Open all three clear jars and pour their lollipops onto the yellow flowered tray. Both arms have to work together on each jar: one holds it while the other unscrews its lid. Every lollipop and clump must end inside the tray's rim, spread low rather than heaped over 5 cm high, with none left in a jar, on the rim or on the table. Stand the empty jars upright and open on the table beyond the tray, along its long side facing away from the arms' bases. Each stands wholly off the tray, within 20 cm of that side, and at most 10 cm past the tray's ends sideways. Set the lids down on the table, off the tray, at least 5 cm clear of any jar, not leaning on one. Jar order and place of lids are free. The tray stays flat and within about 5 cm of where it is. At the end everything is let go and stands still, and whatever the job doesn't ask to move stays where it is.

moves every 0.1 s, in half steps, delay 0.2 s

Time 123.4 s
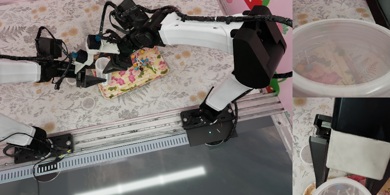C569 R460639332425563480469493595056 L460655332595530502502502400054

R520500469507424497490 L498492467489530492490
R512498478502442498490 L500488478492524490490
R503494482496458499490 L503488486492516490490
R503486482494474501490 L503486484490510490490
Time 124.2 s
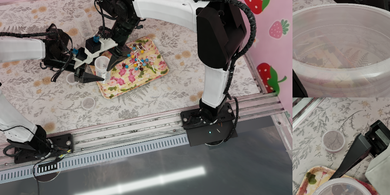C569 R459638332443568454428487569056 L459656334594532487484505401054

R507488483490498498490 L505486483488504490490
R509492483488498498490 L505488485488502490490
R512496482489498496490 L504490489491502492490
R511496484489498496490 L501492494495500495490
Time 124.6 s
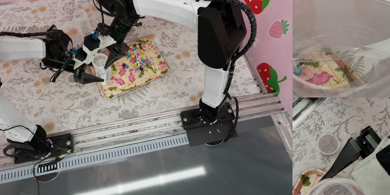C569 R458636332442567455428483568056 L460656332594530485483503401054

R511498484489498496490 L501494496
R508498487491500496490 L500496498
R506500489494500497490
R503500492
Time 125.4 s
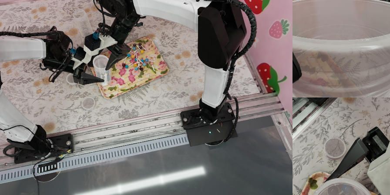C569 R459635330443566451427487567056 L460654331595526483483500401054

hold
R509492496498500500490
R516484493498498498490
R553476489500500500490 L500502502497498504490
R586468487503504505490 L499502504495498503490
R596494489505526505490 L506506501473492511490
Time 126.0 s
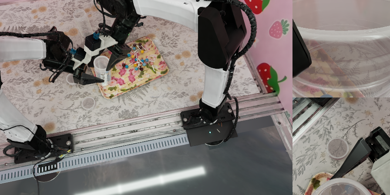C569 R460635329444566450427489568056 L460654331595526484483500401054

R583526489503544505490 L511510498452486520490
R565570479500558500490 L519514485419478530490
R550596485499570496490 L522514478397472538490
R547606486499574494490 L527514476391470541490
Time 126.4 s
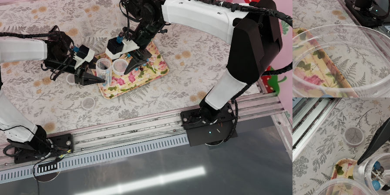C569 R477636325438565457437491577056 L461655330594528483487484402054

R545604486501576494490 L526514480390468543490
R537596488504564499490 L524516482390470543490
R528590491508554503490 L521516484392470543490
R509578504511536506490 L521516488392470543490
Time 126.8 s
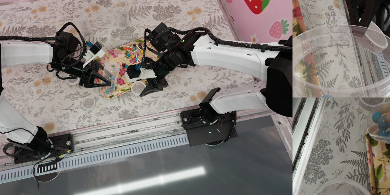C569 R491656314433569473463500593056 L466657325591534476504436423054

R498570510513522508490 L520522491390470543490
R492556519509516504490 L518528493390470543490
R497550516506510499490 L517528497395472542490
R493526517508508501490 L516520503408472538490
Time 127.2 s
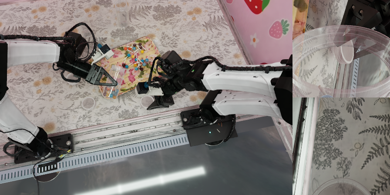C569 R497672309432571482477504597056 L469659321588537469526410466054

R490508519511506504490 L517514509416474535490
R491500517511504504522 L516506515427474533490
R495502513510504502522 L517502519431474530490
R505494505505502495516 L516500521433474530490
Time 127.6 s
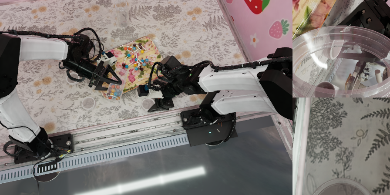C569 R498676309433572482480505598058 L472661321586537464543410511054

R512486500502502490500 L516498521433474530490
R519460495500500490500 L516496523433474530490
R521434496502498490500 L514494525435474531490
R531410500503496494500 L511494527435474531490
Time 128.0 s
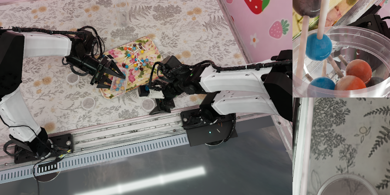C569 R499675308434573481480507598076 L474659324586537464550425542054

R543400500503496496500 L509496526433474530490
R538408515506500501500 L507498526433474530490
R524420525509502504500 L505498525433474530490
R513454517508500501500 L504492525437474523490
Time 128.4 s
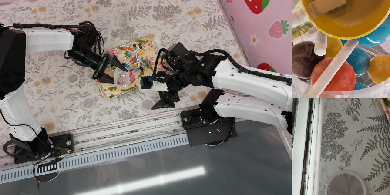C569 R501659310432572484480504598076 L477657328586537464552446567054

R507480507 L503488529440474517490
R504494501 L499474528444474504490
R499494504 L496464532449472493490
R497492508506498503500 L490456535452472485490
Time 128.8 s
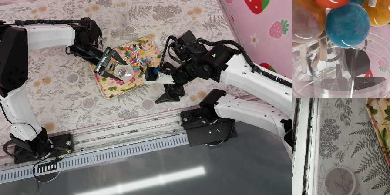C569 R503652311431571485481502598076 L478654331586536464547471583054

R494492509508498503500 L488450534459472482490
R494492509508500503500 L486454520468478484490
R494492509506500503500 L486458512480482488490
R496494509 L492468511489490492490
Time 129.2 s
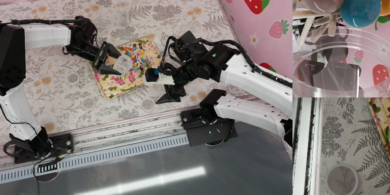C569 R504652311432572485480502598076 L477650335592524469534489594054

R497496508 L494478511495494495490
R497498506 L496486509497496495490
L496490509
L497490508
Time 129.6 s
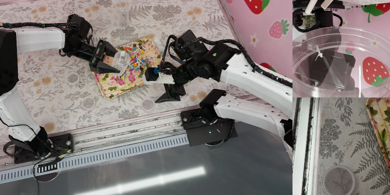C569 R503651312431571486480500598076 L476646336594520473529495596054

L495490507
L495492505
L498494502
L500496500
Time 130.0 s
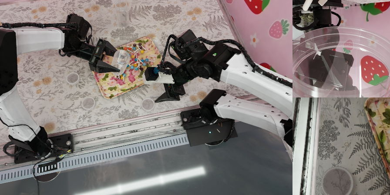C569 R503651312431571486480499598076 L476646336595519474528496596054

hold
hold
hold
hold
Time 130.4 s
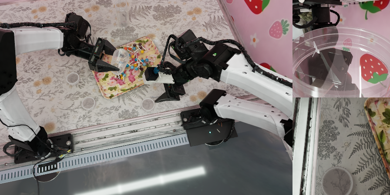C569 R503651312431571487480499598076 L475645337595518474527495596054

L493494505525500498490
L486486512550502495490
L471478527585500493490
L460478541609498494490
L450494552620498498490
L447510555626498501490
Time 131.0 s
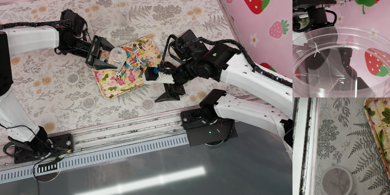C569 R503651312431571487480499598076 L473641338596519478526472592054

L446524559625498505490
L444528559626498509490
L446520561630498514490
L445514565631498516490
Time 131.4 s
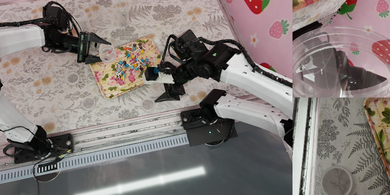C569 R503651312431571487480499598076 L464641345597524493522428565054

L445512567632498520490
L442512571634496525490
L440512570633496531490
L440506572632494535490
